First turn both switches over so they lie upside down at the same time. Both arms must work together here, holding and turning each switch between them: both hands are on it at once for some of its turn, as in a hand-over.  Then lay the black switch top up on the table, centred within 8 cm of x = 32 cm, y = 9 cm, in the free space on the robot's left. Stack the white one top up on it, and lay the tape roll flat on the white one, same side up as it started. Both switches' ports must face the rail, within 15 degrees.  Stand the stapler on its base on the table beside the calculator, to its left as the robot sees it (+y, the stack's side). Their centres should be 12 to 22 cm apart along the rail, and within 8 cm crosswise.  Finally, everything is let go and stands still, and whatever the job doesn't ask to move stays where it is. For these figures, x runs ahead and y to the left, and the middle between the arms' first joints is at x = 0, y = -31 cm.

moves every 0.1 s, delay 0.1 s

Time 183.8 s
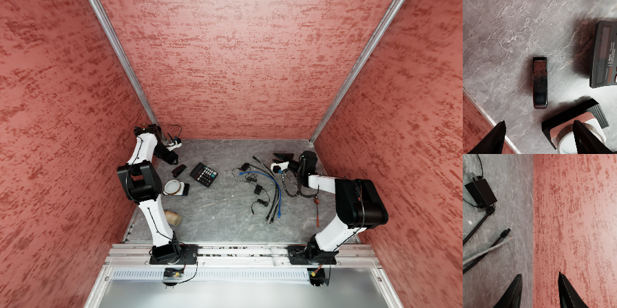C551 R566664378434526570502407537035 L418670375510598517587500450068

L500502502
L500502501
L500503501
L500502501
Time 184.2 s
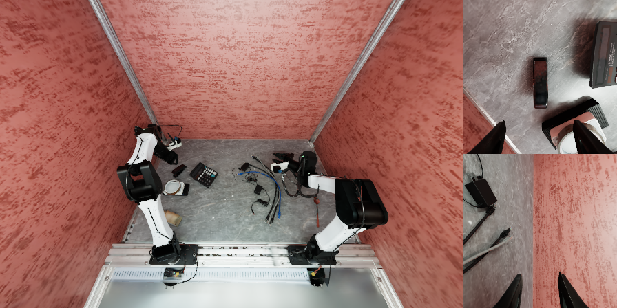C551 R566664378434526570502407537035 L418669375510598518587500450068

L500503501
L500503501
done
